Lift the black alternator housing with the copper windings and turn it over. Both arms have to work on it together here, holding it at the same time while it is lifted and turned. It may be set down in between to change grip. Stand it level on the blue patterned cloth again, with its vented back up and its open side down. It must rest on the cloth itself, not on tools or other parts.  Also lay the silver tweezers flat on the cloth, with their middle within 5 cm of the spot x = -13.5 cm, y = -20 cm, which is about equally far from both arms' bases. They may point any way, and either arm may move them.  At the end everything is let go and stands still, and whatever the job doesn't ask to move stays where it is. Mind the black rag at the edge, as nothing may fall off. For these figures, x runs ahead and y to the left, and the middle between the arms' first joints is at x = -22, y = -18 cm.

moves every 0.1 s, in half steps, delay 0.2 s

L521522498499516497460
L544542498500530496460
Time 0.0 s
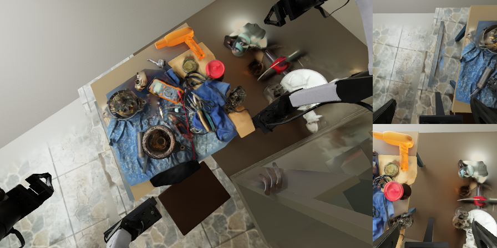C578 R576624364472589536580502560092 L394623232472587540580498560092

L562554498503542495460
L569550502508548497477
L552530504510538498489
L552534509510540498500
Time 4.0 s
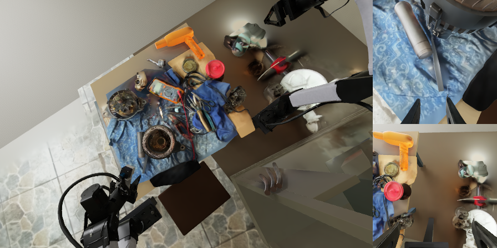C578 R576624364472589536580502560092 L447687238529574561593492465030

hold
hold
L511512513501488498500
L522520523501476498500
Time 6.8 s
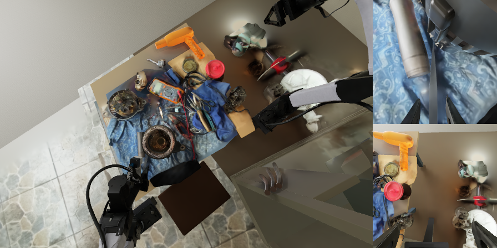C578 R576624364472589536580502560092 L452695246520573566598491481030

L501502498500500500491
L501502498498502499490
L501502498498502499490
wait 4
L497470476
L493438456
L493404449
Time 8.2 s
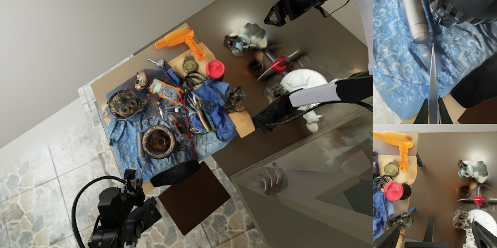C578 R576624364472589536580502560092 L450686231518580557598489484010

L553350489522520500490
L572368504518516500490
L581388517514504498490
L575428534508492497490
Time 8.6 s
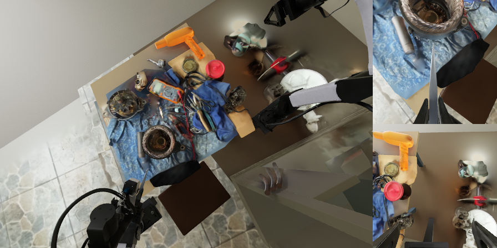C578 R576624364472589536580502560092 L459664226527577558594492467010

L560450549509480496490
L556458553512482495490
L562468554513490493490
L566476554514496491490
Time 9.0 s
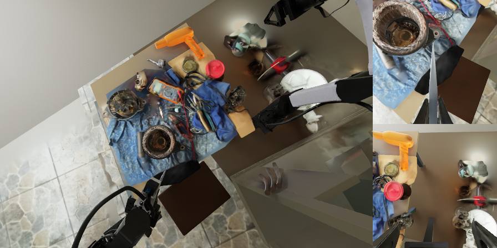C578 R576624364472589536580502560092 L474656229530579554591494458010

L570484552511500492490
L568494551511502492490
L568500551511504492490
L565508549510506494490
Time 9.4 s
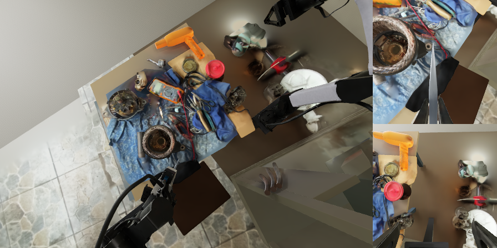C578 R576624364472589536580502560092 L485658237530578555590495458010

L560520545507508495490
L557530543506510496490
L555540537505512498490
L551548536504514497490
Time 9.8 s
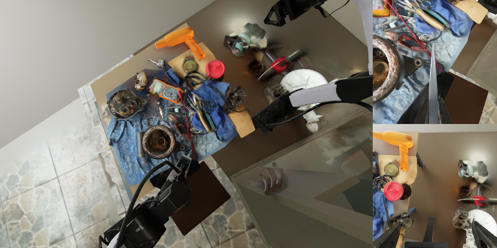C578 R576624364472589536580502560092 L496663246532576556590494456010

L550552535504514497490
L548554534504514497490
L543558531501514498490
L539560534501512498490
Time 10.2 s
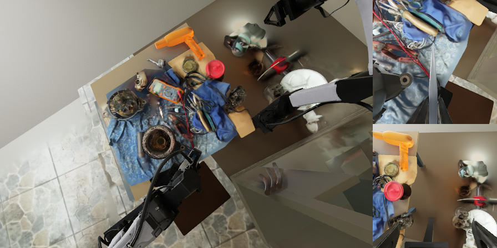C578 R576624364472589536580502560092 L505673253535575555587495451010

L534556531501510498490
L528550528502506496490
L524540524502504496490
L519532521
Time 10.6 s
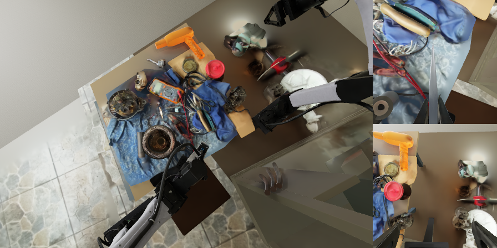C578 R576624364472589536580502560092 L511684258538576553585495447010

L512516515
L512508515505502496490
L511506517505502496490
L510510516
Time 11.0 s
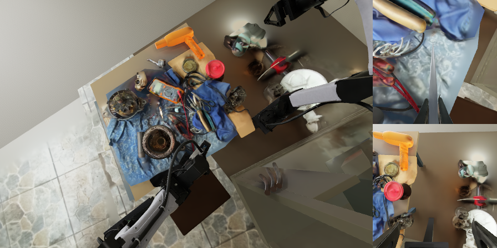C578 R576624364472589536580502560092 L514691261537576552584495446010

L511506514
L512502515505502494490
L512500515505502494490
L511506514
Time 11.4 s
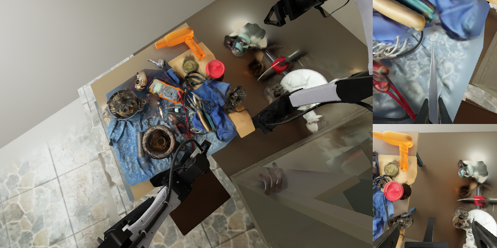C578 R576624364472589536580502560092 L514695262537576553584496446010

L508508511
L505510507
L502510505
L500510504
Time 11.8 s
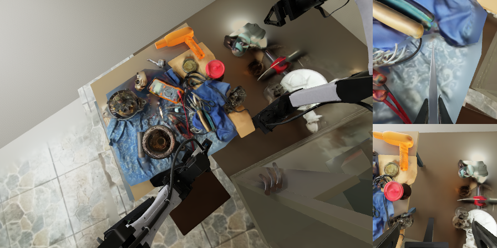C578 R576624364472589536580502560092 L516694263539574554584495446010

L501510503
L501510503
L501510503
L500510504
L501510503
R474512489499494497463 L501510503497502501514
R450526479500490496463 L500510504497502501513
R438532472501488494484 L500508504498502499509
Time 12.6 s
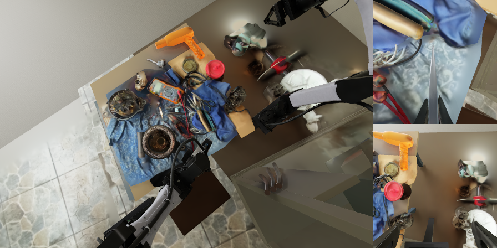C578 R575625364472589536580502560082 L516694264539574554584495446011

R440530467504490493500 L492484503
R442526464505492494500 L483462502
R443526462507492495500 L480438503
R447526459509494496500 L482424509498490495500
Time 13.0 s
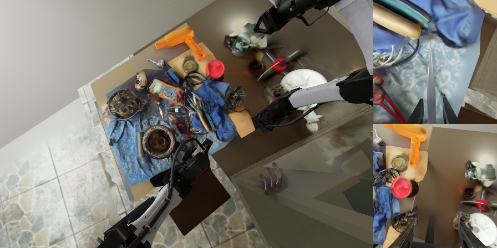C578 R564631358471591531572500569056 L516695263540575553583495445022

R450526456509494496500 L493412519497484487500
R452524453511496497500 L501398530498476481500
R456522450513496497500 L502398535498472477500
R457522448512494499500 L501404532498470477500
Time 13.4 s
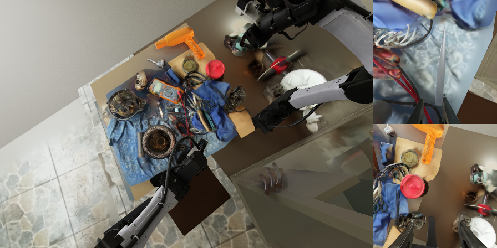C578 R553637350472591530565495576056 L509693260531583546586496449022

R459520448513494500500 L500412531496468478500
R463520445512494502500 L499416529496468478528
R467520442514494503500 L498416530498468479528
R468520443513496505500 L498416530498468479513
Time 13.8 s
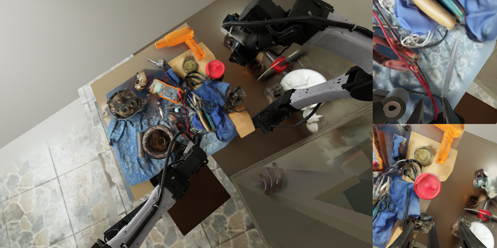C578 R545643339471591531557490582056 L505686262526586544592491463029

R472518441514494507500 L498416530498468479500
R476518438514494507500 L498418530498466479500
R477518436513494509500 L496424529498466479500
R479516435514494512500 L494428529497466480500
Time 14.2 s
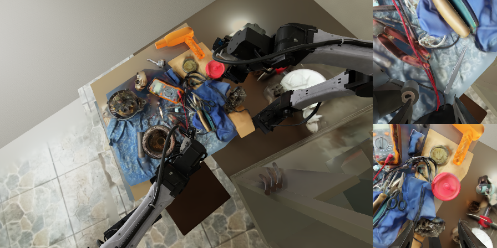C578 R539649327469589533549486586056 L501682263522589540597486479049

R484516435514494512500 L493434528496466482500
R486514435513494514500 L495438527496466482500
R490514436512494515500 L494446529495466484500
R494514434511492517500 L493452528494466486500
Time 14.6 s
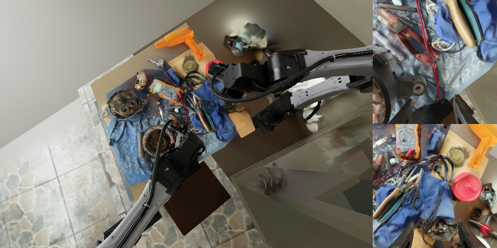C578 R535654314463586534540482590056 L497676265518591537598482496049

R495514435511492517500 L491454527494466486500
R498512434511492519500 L491452527494466486500
R501512433508492520500 L491452527496466487500
R504512432508492520500 L491454527496466487500
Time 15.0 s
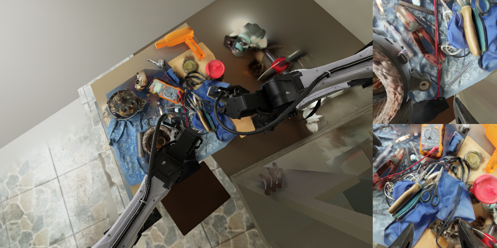C578 R534659300455583534531479593056 L494672266514594532597480513049

R505512433507490522500 L489456526495466488500
R506514431505490521500 L486456527495466488500
R508518432505490521500 L487458529495466488500
R505520433504490522500 L485458528495464488500
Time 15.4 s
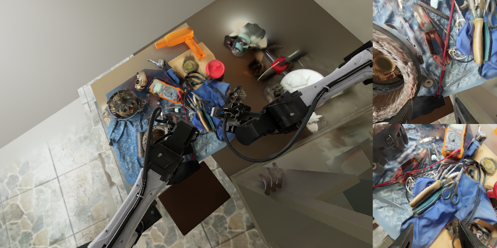C578 R535663286445578530522479595056 L490669267511596527593481530049

R503524434503490520500 L485460528497464489500
R503524434503490520500 L485460528497464489500
R485526438502492517500 L483462529496466491500
R468530443502494514500 L482464531496464491500
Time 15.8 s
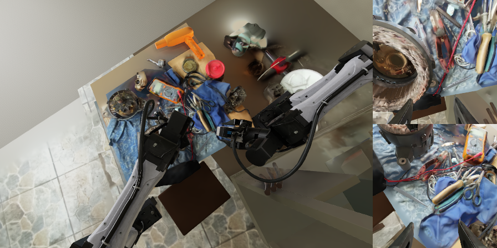C578 R536668273435572523514481597056 L486667269508597521587483546049

R460532450503494513500 L483466529496466491500
R449532464504494509500 L480468530497466492500
R438530477506496505500 L479472532497466492500
R429530486509496505500 L477474531497464492500
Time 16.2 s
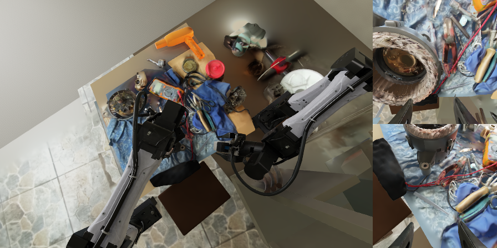C578 R531674262428567518510485598056 L481665271505599515578486561049

R420524493506496505500 L483488529496464494500
R421510491502496505500 L486496527496466494500
R431504494 L493500523498470495500
R440500494 L494498520498474495500
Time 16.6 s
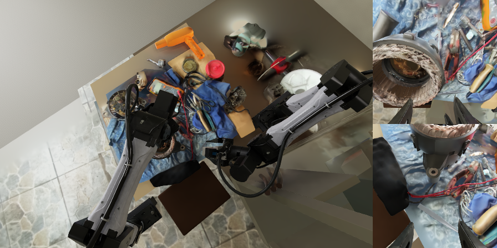C578 R521682260427566519509482598056 L477665274504599511567489574049

R454494492 L498490517503482495500
R459492492500496504500 L499484515505488494500
R459490492499498506500 L502480514507492495500
R460490495499498506500 L503480513507494495500
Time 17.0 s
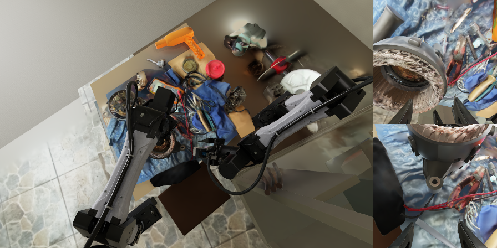C578 R515685260427566519508481598056 L476668274504600506559493581049

R463490497499500506500 L503480513506494496500
R463488497499500506500 L503480513506494496500
R464488495499500506500 L502482510506496496500
R463490497498500508500 L500490504
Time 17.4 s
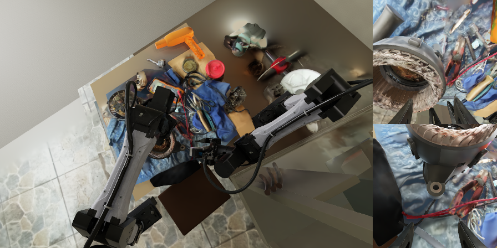C578 R511686261427566518507481598056 L476667275504600507557491582049

R468488497496500507500 L501494503
R473486495 L502494501
R478484495 L500494500
R479484493 L500494500
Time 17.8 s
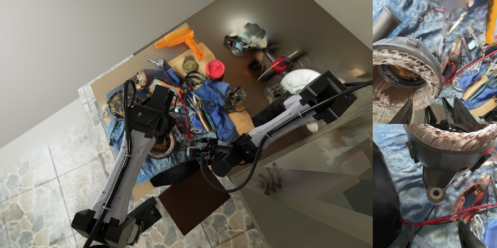C578 R509687261426565518507481598056 L476666276505600509556490582049

R479482493 L500496500
R479482493 L500496500
R484486496
R492492498
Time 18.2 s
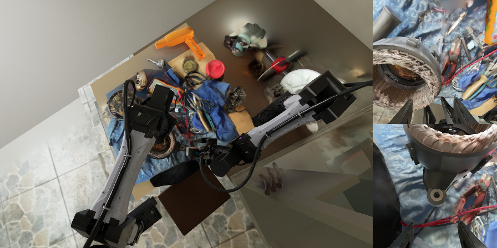C578 R508687260426565518507481598056 L476666276505599509556490582049

hold
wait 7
R486506506 L498516504
R474512511500502500500 L497532505500502500500
R476512512 L496536503
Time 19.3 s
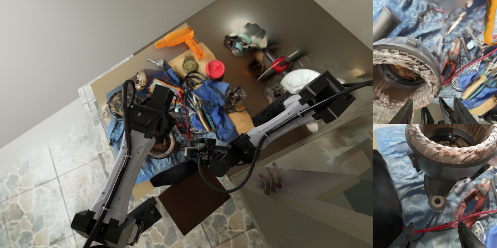C578 R506686260425564517508482598056 L476666276505599509556489582049

R480516508 L496538500
R483514502 L499538502
R483516502 L500538500
R486516502501500498500 L500534500
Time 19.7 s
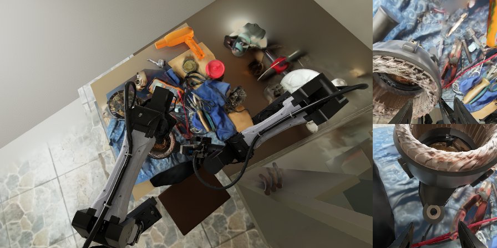C578 R502688262425563519509482598056 L476669277506599510556489582049

R487512500 L500532500
R487510500 L500532500
R487510503 L501534498
R487512503 L501534498
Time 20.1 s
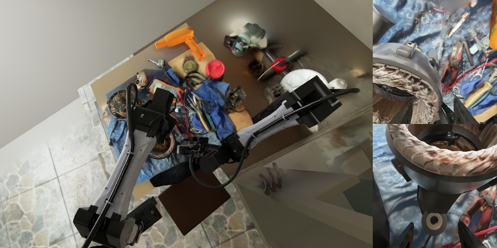C578 R499690263425564519510482598056 L476673277506599510556488582049

R493510501 L501530498
R498506499 L501524498
L501522498
L501520498
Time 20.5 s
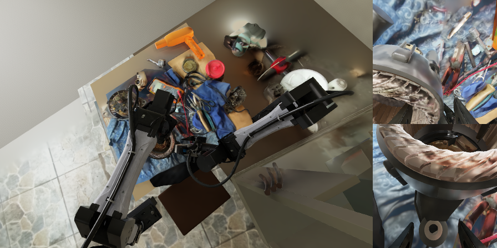C578 R497692263425564520510482598056 L476675277506599510556488582049

L501520498
L501520498
L501520498
L501516498
L501514498
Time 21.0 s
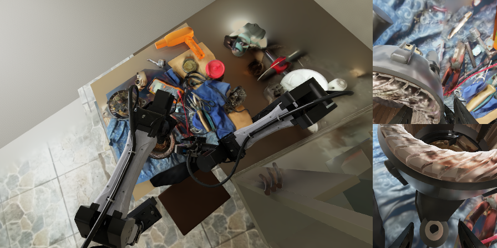C578 R497692263425564519510482598056 L476675277506599510556488582049

L500514500
L500512500
L500506500
hold
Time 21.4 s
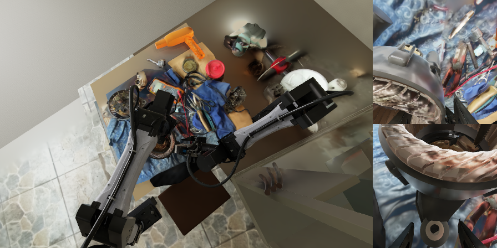C578 R497692263425564519509482598056 L476677277506599509556489582049

hold
hold
R500500500500500500460 L500500500500502500460
R500500500500500500460 L500500500500502500460
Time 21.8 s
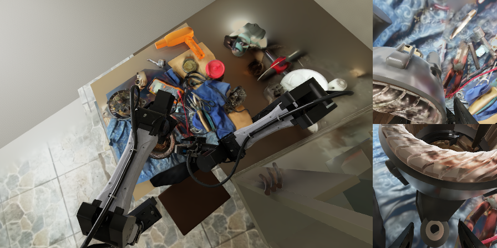C578 R497692263425564519509482598056 L476677277505599509556490582049

R500500500500500500467 L500500500500502500472
R504500506505500498469 L498500495498508504477
R504500506503500499469 L498500495499508502477
R502500505503500499469 L498500499501508503477
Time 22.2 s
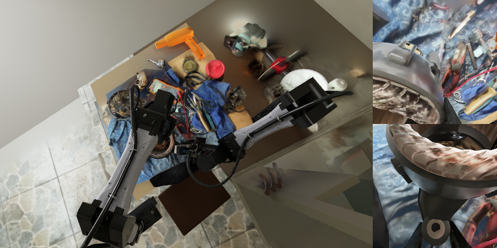C578 R497691262425564517509484598033 L476677278507599509554488583024

R502500505 L498500499501508503490
R502500505 L498500499501506503490
R502500505 L498500499501506503490
R502500505 L496500500501506503490
R502500505 L496500500501506503490
R502500505 L497500501501506503490
R502500505 L498500499501506503490
R502500505
R502500505
R502486505 L497484501502502501490
R500472504504498500490 L497470501504498500490
R498460512512494499490 L495454504512494499490
R498448521518488500490 L492440507521488499490
R497446532528484503490 L488432510530482499490
R495444540536482505490 L484426510536476500490
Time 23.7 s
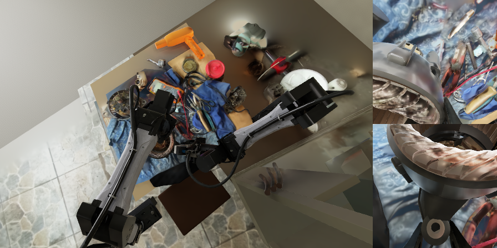C578 R497691262426565517507483598032 L476677278507599510555488583024

R495444549542480506490 L481422511542472501490
R492444554546478508490 L480420512545470501490
R490442558549476510490 L477420510547468500490
R490440562552476509490 L478420509549466501490
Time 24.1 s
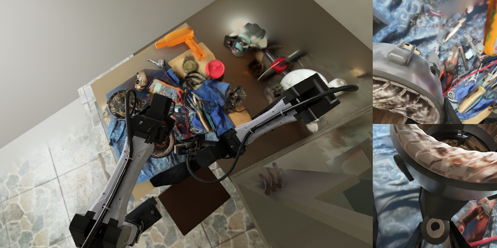C578 R498690266427566516497473596032 L475675279508597521549478584024

R489438564554476510490 L478418509551466502490
R488436566554476510490 L478418509551466502490
R487434565556474509490 L478420507554464501490
R484432566556474509490 L477420506555464499490
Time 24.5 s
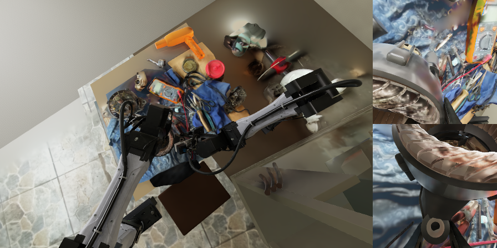C578 R497689273425564518484456588032 L473672280505592540538461584024

R482430565558472510490 L477422506555464499490
R480428564555472511490 L477424506555464499490
R480426564557472511490 L479426505555464497490
R479424563557472511490 L480428503555464497490
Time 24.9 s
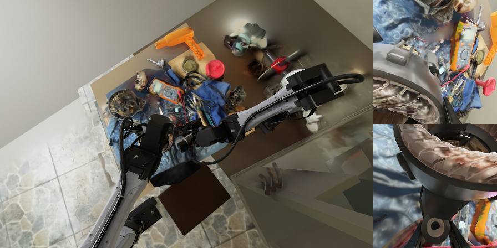C578 R496686281423561520471439573032 L471669281498580560527443578023

R478422561557472511490 L480430503555464497490
R477422558555472511490 L480432503556464495490
R474420554555472511490 L481436502555464494490
R473420552554470512490 L479438501555466494490
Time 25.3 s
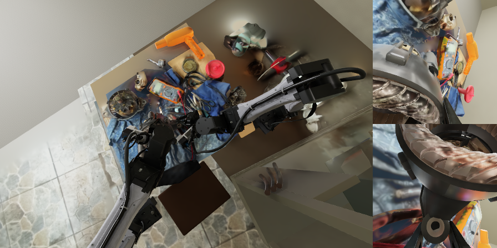C578 R493684290420557521460425552032 L470667282488564576517426565023

R472420546552470513490 L482442500553466493490
R473420544549470514490 L482444500553466493490
R473424540549472514490 L486448502551468493490
R473426540547472513490 L485454503551468493490
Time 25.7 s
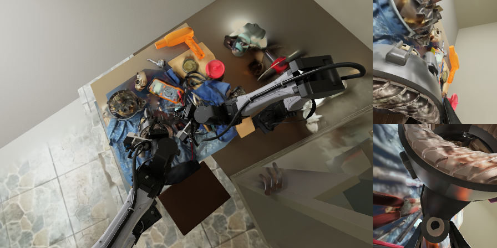C578 R490681297418554521452417528032 L468666283478545586509413548023

R474438534545474514490 L487464503547468493490
R472446528540474514490 L487476503545468492490
R473458522537476512490 L486484502540472492490
R475468514529478513490 L485492499534474491490
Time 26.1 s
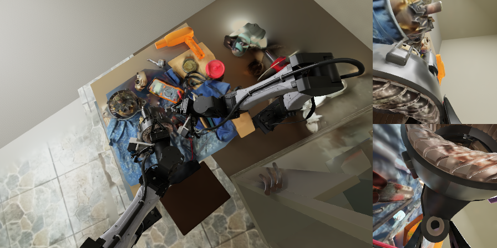C578 R488678303416550520450414503031 L467667284468526591505404529023

R477476506521480511490 L486496497528478490490
R479480502518482509490 L488498498524480488490
R481484502516484508490 L489500499523484487490
R481488502514486507490 L491506500521486486490
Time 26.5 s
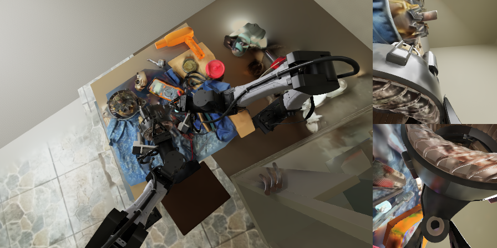C578 R485676307413545519452413486031 L467668285459511591504401514023

R485492499511488505490 L491506500516490486490
R487500495506490505490 L493512501512492486490
R489506495503492504490 L492516503508496484490
R491508495501494503490 L494516504508496484490
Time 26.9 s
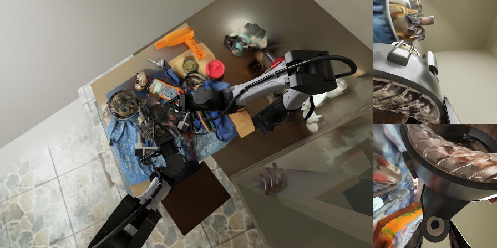C578 R484675308411542518454414478031 L467668285455504589505400506023

R492508494 L494516504506498483490
R494508495 L495516504506498485490
R494508495 L495514504506498485490
R494508495 L495516504506498485490
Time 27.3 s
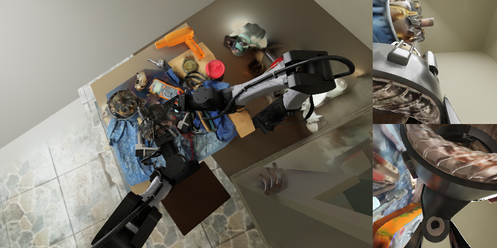C578 R483675308411541518456414476031 L466668284454502589505400505023

R494508495 L495516504506498485490
R496508494 L495514504506500485490
R496508494 L495514504504500484490
R496508494 L497516505504500484490
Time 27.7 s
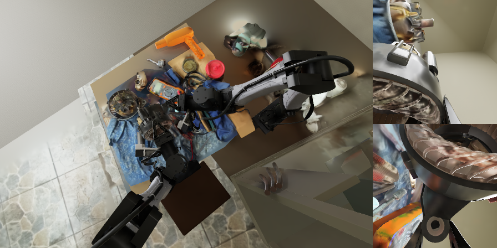C578 R483675308410540518456413476031 L466668284453502588505400505023

R497508496498498499523 L497512505506500483490
R498508495498498499523 L497512505506500483490
R498508495498498499518 L497512505506500483490
R497496492 L497512505506500483490
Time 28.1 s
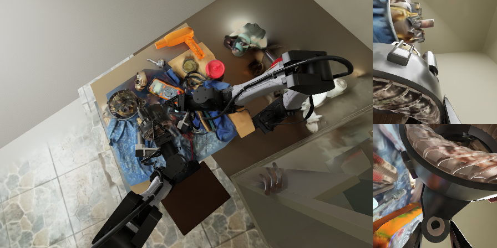C578 R483676309410541518456414475043 L466668284453502588504400505023

R497492492495498504500 L497512505506500485490
R497492492 L497514505506500485490
R521486490 L497514505506500485490
R544480489 L497514505504500484490
